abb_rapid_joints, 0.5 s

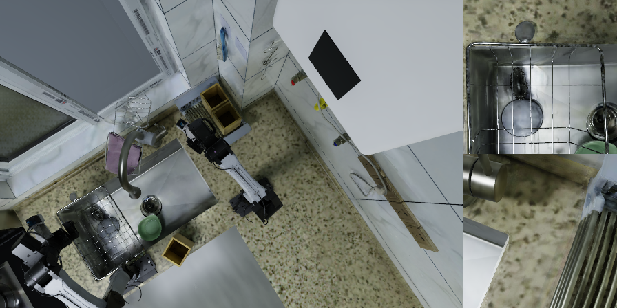R joints 8 75 69 -49 -8 -12, 336 -237 211, 55 22 -81, 38 -93 1, 40. L joints 12 77 97 -83 7 11, 280 349 300, 47 -2 -88, -2 -100 2, 95. Camera 64 -240 1510, 9 -6 -99, -54 -84 0
T_ROB_R: MoveAbsJ [8.4,75.0,69.2,-48.9,-7.7,-11.6], vmax, fine, tool0;
T_ROB_R: g_MoveTo 39.6;
T_ROB_L: MoveAbsJ [12.4,77.1,96.9,-82.8,7.1,11.1], vmax, fine, tool0;
T_ROB_L: g_MoveTo 94.6;

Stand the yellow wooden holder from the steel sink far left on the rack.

T_ROB_R: MoveAbsJ [35.4,75.3,69.8,-52.7,-8.6,-15.0], vmax, fine, tool0;
T_ROB_R: g_MoveTo 40.0;
